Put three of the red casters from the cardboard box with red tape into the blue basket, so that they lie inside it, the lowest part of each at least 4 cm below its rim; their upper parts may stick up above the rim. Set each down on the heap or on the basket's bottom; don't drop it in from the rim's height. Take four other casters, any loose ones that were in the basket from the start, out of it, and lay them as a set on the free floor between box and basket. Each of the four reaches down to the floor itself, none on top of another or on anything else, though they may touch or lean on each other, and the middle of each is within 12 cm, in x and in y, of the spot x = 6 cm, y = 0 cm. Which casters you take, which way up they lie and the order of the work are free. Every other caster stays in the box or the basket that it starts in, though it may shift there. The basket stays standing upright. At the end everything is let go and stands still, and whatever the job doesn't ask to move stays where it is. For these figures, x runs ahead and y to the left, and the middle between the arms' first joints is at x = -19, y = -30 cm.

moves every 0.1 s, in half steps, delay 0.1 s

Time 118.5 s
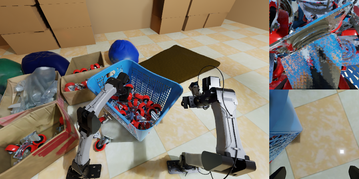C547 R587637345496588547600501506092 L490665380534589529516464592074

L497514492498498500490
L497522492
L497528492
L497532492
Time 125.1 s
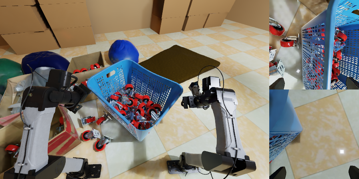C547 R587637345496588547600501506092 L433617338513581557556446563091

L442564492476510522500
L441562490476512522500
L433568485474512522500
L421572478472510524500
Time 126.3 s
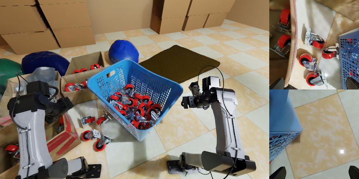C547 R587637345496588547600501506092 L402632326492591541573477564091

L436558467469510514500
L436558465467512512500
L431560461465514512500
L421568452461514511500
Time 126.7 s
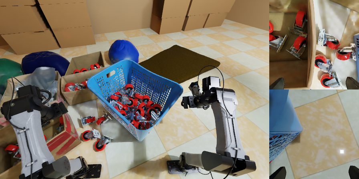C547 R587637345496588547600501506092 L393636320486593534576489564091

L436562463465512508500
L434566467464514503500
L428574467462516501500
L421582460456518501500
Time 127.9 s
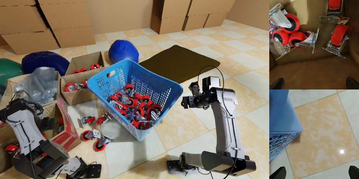C547 R587637345496588547600501506092 L369657308481598502589517542091

L490574475469512490500
L496570478471510490500
L500570478471508488500
L499566482473508488500
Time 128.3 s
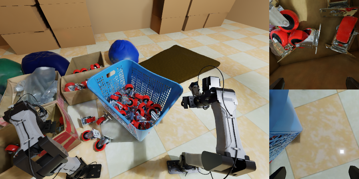C547 R587637345496588547600501506092 L368663306481598494592519534091

L501562484475506488500
L503560484475508490500
L505560484475508490500
L503560484475508488500
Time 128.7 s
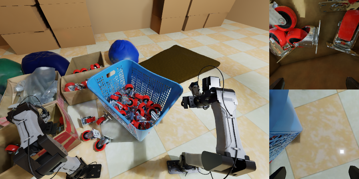C547 R587637345496588547600501506092 L368667305482598490593520530091

L503554486477506488500
L503550488481504491500
L503544488483502491500
L505542486483500491500
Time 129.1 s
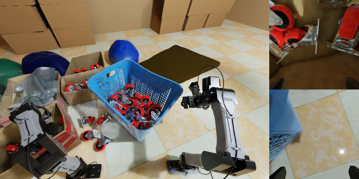C547 R587637345496588547600501506092 L368669305483598487594520527091

L505540486483500491500
L505540486483500491500
L505540488485500491500
L505540488485500491500
L505540488485500491500
L505540488485500491500
L505540488485500491500
L503534490486500493500
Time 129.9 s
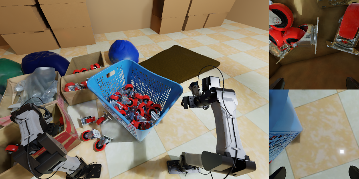C547 R587637345496588547600501506092 L368671304484597485594520526091

L500520494492500495500
L500508496
L500504498
L500504498
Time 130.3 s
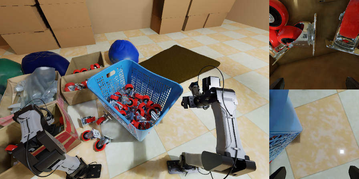C547 R587637345496588547600501506092 L369674304486597481595519525091

L500504498
L500504498
L500504498
L500504498
L500504498
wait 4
L494522494498502500460
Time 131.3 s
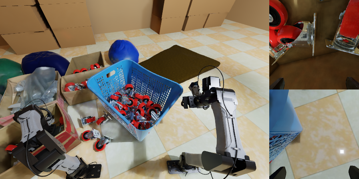C547 R587637345496588547600501506092 L369674303486597480595518525091

L489542487498506500460
L489556479496508498461
L490558475496510496479
L493536481498508498490
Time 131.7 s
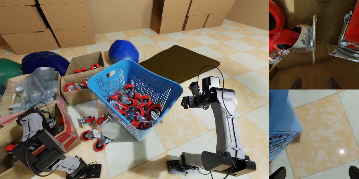C547 R587637345496588547600501506092 L367682302486597480596519523037

L495532486498506498500
L493532487
L493534485
L495524488
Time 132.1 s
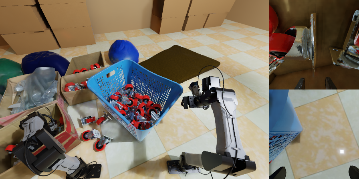C547 R587637345496588547600501506092 L366688301485597481596519520032

L495520490
L495518492
L497518492
L497516492
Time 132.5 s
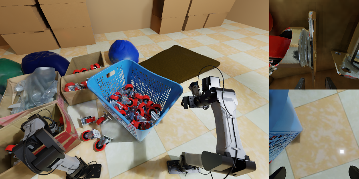C547 R587637345496588547600501506092 L366692300486597480596518520032

L494516494
L495516492
L497516492
L496510494
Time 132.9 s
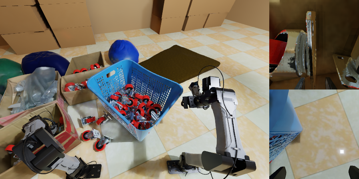C547 R587637345496588547600501506092 L365695299486597480596518519032

L496504496
L496500496
L496498496
L498500496
L498500496
L498498496
L496498498
L496498498
L496498498
L496498498
L496498498
L496498498
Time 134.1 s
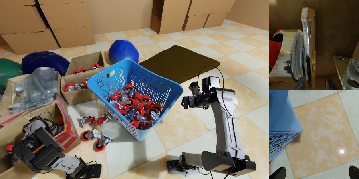C547 R587637345496588547600501506092 L365696298486597480596518519032

hold
hold
hold
hold
L498498502500500500468
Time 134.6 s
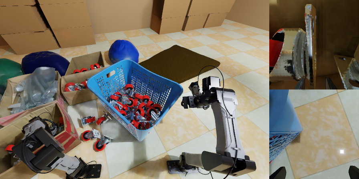C547 R587637345496588547600501506092 L365696298486597480596518520032

L500498502500500500468
L498498502500500500491
hold
hold
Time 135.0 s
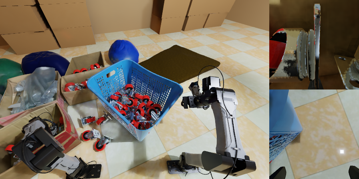C547 R587637345496588547600501506092 L365696298486597480596518520004

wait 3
L494478502502500502497
L490460503502500506497
L486430505503500510497
L477402508505500514497
L473370512509500519497
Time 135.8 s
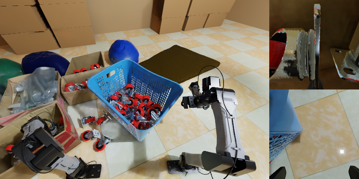C547 R587637345496588547600501506092 L367693297490597477597514519004

L475348512509498521497
L475380510511498521497
L477424508511498521497
L486458503507498517497
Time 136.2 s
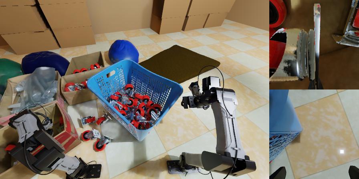C547 R587637345496588547600501506092 L365677298488597478597516519004

L492466499503498512497
L492468499503498512497
L490468499505498514497
L490468501505498514497
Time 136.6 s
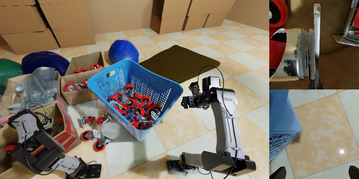C547 R587637345496588547600501506092 L365677298488597478597516519004

L490468501505498514497
L490468501505498514497
L490468501505498514497
L490468501505498514497
L490468501505498512497
L490474501503498510497
L494486502502500506497
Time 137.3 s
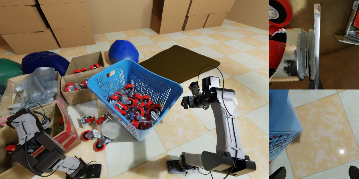C547 R587637345496588547600501506092 L364674298484597480596520519004

L498494498
L500496500
L500496500
L500496498
L500496498
L500496500
L500496500
L500496498
L500496498
L500496500
L500496500
L504466506506508506497
L509436515511518511497
L514400525519528517497
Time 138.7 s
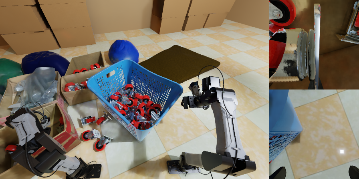C547 R587637345496588547600501506092 L364671298483597481596521519004

L519382537525538522497
L531382542525544520497
L537390545525546516497
L547404549523548512497
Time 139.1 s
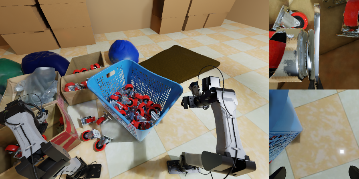C547 R587637345496588547600501506092 L367652302468595495595532506004

L554412554523550510497
L566424557522552508497
L574432561524554508497
L580440562522554506497
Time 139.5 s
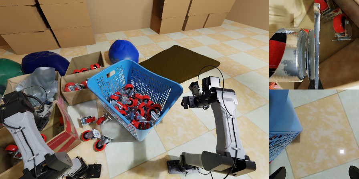C547 R587637345496588547600501506092 L375638309462592513591540487004

L584444562522552504497
L582450558520550503497
L580454556520546501497
L563466542514536501497
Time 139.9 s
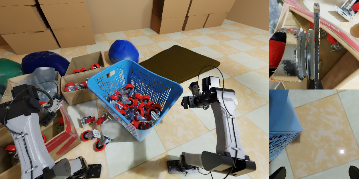C547 R587637345496588547600501506092 L387628317463587531582547468004

L563468542514536501497
L569466545514538501497
L561468540512534501497
L563466539514534501497
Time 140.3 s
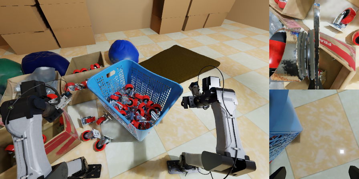C547 R587637345496588547600501506092 L397623323468584544574551456004

L569468543512536501497
L563474541510534501497
L563472542510532503497
L569474547508534503497
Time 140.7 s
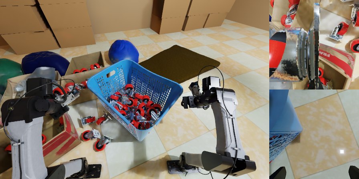C547 R587637345496588547600501506092 L408617327475580555564556447004

L565476547508532503497
L567478545508532503497
L571476545508532505497
L573474547508532505497
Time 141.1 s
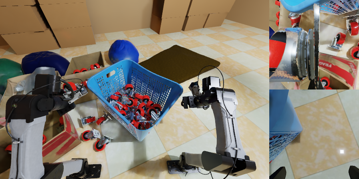C547 R587637345496588547600501506092 L418612332484577562553560440004

L577478547508532507497
L579482546508532507497
L583482546508532507497
L585484548507530509497
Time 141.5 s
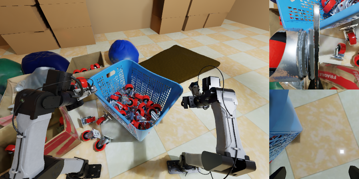C547 R587637345496588547600501506092 L431609337493574567539564434004

L587488550505530508497
L591494552505530508497
L565498543504522506497
L565506541501522508497
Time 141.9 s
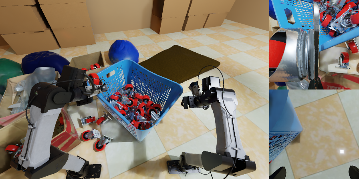C547 R587637345496588547600501506092 L444607342501573569525566430004

L571512543501522508497
L587520546499526510497
L571520541499520508497
L567526541497520508497
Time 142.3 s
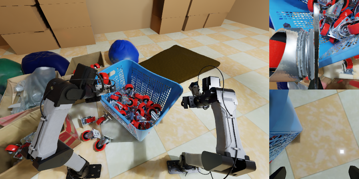C547 R587637345496588547600501506092 L453609347504574567514566427004

L569528541497520508497
L581536544495524510497
L570532537495520508497
L568536537495520508497
